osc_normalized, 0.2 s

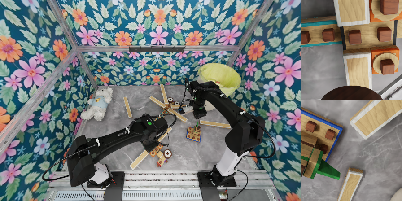R 338 -233 171, 3 -17 -99, 99 12 1, 57. L 155 74 130, 1 0 -100, -79 -62 0, 51. Camera -46 62 799, 62 0 -78, 0 -100 0

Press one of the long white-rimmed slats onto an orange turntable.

[0.045, -0.270, -0.175, -0.032, -0.015, -0.202, -0.28, -0.205, -0.269, -0.003, -0.029, -0.013, -0.503, 0.77]
